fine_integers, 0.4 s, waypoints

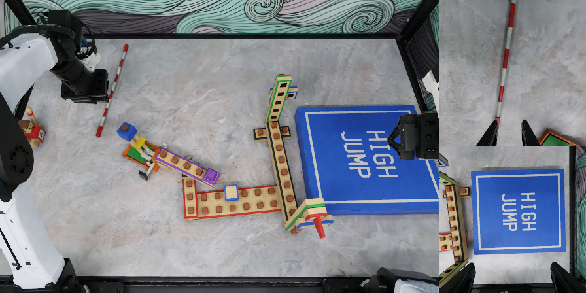R 244 -329 256, 42 0 -91, -1 -100 0, 82. L 457 313 78, 19 -6 -98, 5 -100 7, 27. Camera -3 7 717, 45 0 -89, 0 -100 0
24400,-32941,25556,30666,-136,6716,8180,45707,31261,7826,30648,874,2847,2732

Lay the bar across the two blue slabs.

24411,-32960,25582,30661,-139,6729,8204,47892,32158,5890,30926,-1168,3837,2688
